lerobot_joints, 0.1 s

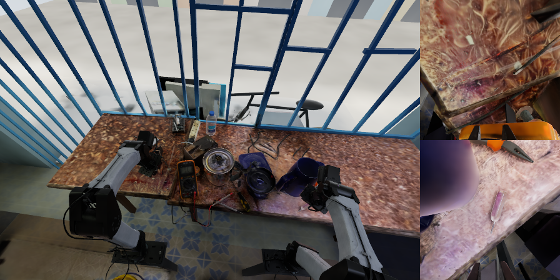R joints -18 64 51 -58 8 24, 213 -404 142, 26 -23 -94, -69 -72 -1, 19. L joints 0 90 71 -60 5 -71, 320 294 136, 20 -9 -97, 92 -32 22, 21. Camera -83 30 858, 65 2 -76, 6 -100 2
{"right_j1.pos": -18.0, "right_j2.pos": 63.9, "right_j3.pos": 50.7, "right_j4.pos": -58.4, "right_j5.pos": 8.3, "right_j6.pos": 24.1, "right_grip.pos": 20, "left_j1.pos": -0.1, "left_j2.pos": 89.7, "left_j3.pos": 71.1, "left_j4.pos": -59.7, "left_j5.pos": 5.4, "left_j6.pos": -71.4, "left_grip.pos": 22}

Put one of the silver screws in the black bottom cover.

{"right_j1.pos": -17.3, "right_j2.pos": 64.5, "right_j3.pos": 40.1, "right_j4.pos": -45.5, "right_j5.pos": 13.3, "right_j6.pos": 36.6, "right_grip.pos": 19, "left_j1.pos": -3.0, "left_j2.pos": 94.8, "left_j3.pos": 65.3, "left_j4.pos": -51.6, "left_j5.pos": 4.5, "left_j6.pos": -102.8, "left_grip.pos": 22}
